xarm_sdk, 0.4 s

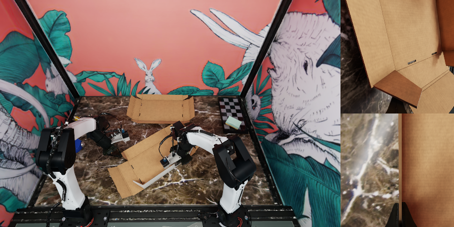R 233 -96 39, -18 26 -95, 82 57 0, 3. L 275 193 44, -27 -55 -79, -81 -31 50, 0. Camera -126 -58 870, 64 -1 -77, -1 -100 0
right.set_servo_cartesian([233.3, -95.6, 39.2, 179.8, -18.6, 124.8])
right.set_gripper_position(24)
left.set_servo_cartesian([275.2, 192.6, 44.1, 147.7, -21.3, -55.9])
left.set_gripper_position(0)

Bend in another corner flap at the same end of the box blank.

right.set_servo_cartesian([235.1, -93.9, 39.2, 178.6, -18.6, 125.6])
right.set_gripper_position(0)
left.set_servo_cartesian([277.6, 191.1, 83.7, 148.4, -22.0, -55.1])
